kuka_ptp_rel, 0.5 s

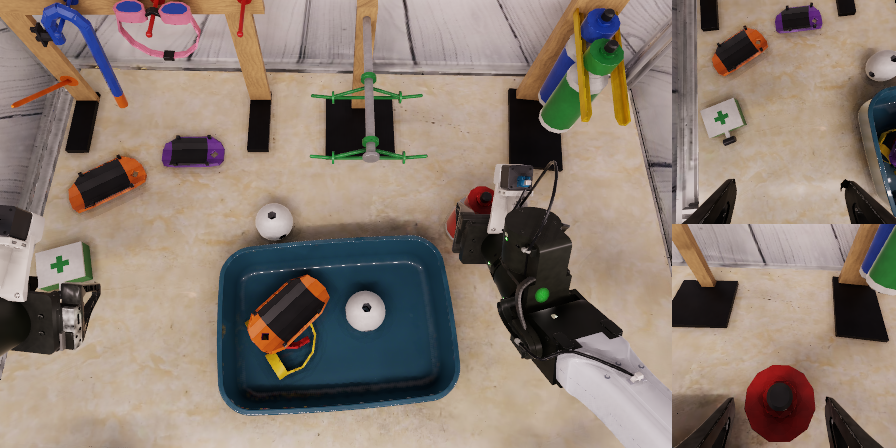R joints 16 86 43 7 11 9, 408 -221 123, 82 4 -57, 3 -100 -3, 67. L joints 9 60 65 -63 7 12, 255 327 224, 54 -4 -84, -8 -100 0, 79. Camera 154 -4 754, 34 1 -94, 2 -100 0

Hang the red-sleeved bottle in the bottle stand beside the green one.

R: PTP_REL {A1 0.09, A2 0.08, A3 0.22, A4 -0.23, A5 0.26, A6 -0.06}
R: GRIP(67.6)
L: GRIP(79.4)
